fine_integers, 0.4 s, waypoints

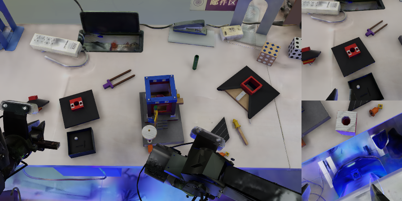R 178 -90 188, 35 -10 -93, -46 -88 -8, 64. L 287 283 226, 81 -13 -57, -16 -99 0, 16. Camera 0 -2 862, 48 1 -88, -1 -100 -1
17781,-8981,18772,29846,-7515,5773,6423,28730,28336,22606,27134,-2221,14119,1564

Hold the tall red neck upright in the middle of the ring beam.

17476,-7585,14579,25452,-8947,12098,6450,28734,28342,22610,27133,-2221,14130,1491
